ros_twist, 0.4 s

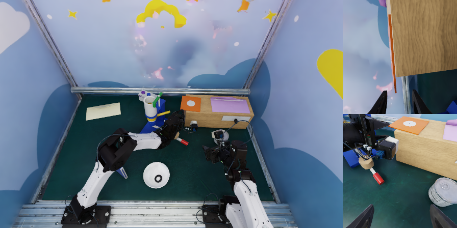R 276 -262 148, 81 33 -48, 37 -93 0, 79. L 483 -124 139, 92 -36 -17, -16 7 -98, 35. Camera -131 -47 880, 63 -2 -77, -1 -100 2

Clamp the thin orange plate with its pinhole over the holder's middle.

right_twist: {linear: {x: 0.000, y: 0.001, z: 0.000}, angular: {x: 0.00, y: 0.00, z: 0.00}}
right_gripper: {position: 0.080}
left_twist: {linear: {x: 0.055, y: -0.013, z: 0.016}, angular: {x: -0.09, y: -0.19, z: 0.01}}
left_gripper: {position: 0.034}
